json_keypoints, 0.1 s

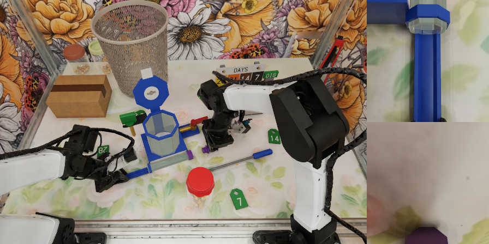R 298 -96 22, -7 15 -99, -94 -34 1, 17. L 198 186 15, 18 -50 -85, -94 -33 0, 20. Camera -123 -23 721, 60 3 -80, 0 -100 -3
{"right": {"points": [307.0, -114.1, 139.9, 316.1, -89.5, 21.3, 280.9, -102.3, 21.8]}, "left": {"points": [176.0, 246.0, 116.8, 178.8, 179.4, 15.0, 216.7, 192.8, 15.2]}}

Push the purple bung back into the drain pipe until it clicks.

{"right": {"points": [300.2, -102.8, 139.4, 308.2, -77.3, 21.4, 279.7, -87.2, 21.2]}, "left": {"points": [176.3, 246.1, 116.7, 180.1, 179.9, 14.9, 215.4, 192.3, 15.0]}}
